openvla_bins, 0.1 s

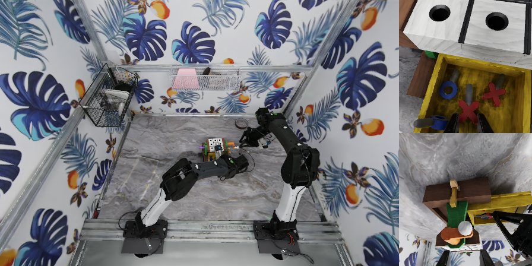R 233 58 919, -54 48 69, -13 77 -63, 29. L 100 168 952, -21 -7 97, 96 -21 20, 19. Camera 907, 0 -63 -78

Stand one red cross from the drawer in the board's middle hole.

128 128 128 128 128 128 83 128 128 128 129 128 128 20
